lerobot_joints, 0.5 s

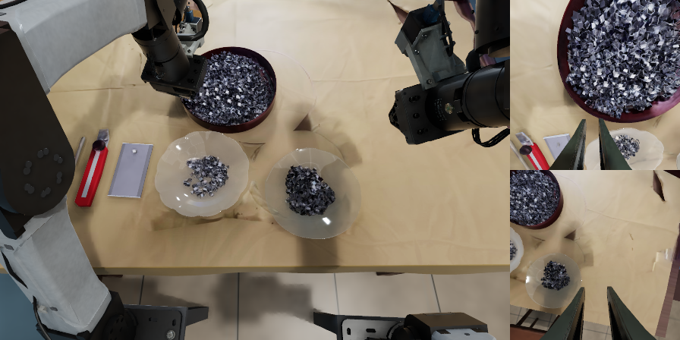R joints 4 73 67 -55 -2 -15, 309 -198 193, 47 8 -88, 32 -94 8, 32. L joints -9 118 96 -58 0 2, 427 160 76, 16 -3 -99, -20 -98 0, 18. Camera 59 1 549, 40 3 -92, 4 -100 -2
{"right_j1.pos": 4.4, "right_j2.pos": 73.5, "right_j3.pos": 66.9, "right_j4.pos": -55.2, "right_j5.pos": -2.3, "right_j6.pos": -14.5, "right_grip.pos": 34, "left_j1.pos": -9.1, "left_j2.pos": 118.2, "left_j3.pos": 95.8, "left_j4.pos": -58.3, "left_j5.pos": 0.3, "left_j6.pos": 2.4, "left_grip.pos": 20}

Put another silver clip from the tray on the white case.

{"right_j1.pos": 4.4, "right_j2.pos": 73.5, "right_j3.pos": 66.9, "right_j4.pos": -55.2, "right_j5.pos": -2.3, "right_j6.pos": -14.5, "right_grip.pos": 34, "left_j1.pos": -11.3, "left_j2.pos": 123.7, "left_j3.pos": 102.3, "left_j4.pos": -58.9, "left_j5.pos": 0.9, "left_j6.pos": 5.5, "left_grip.pos": 21}
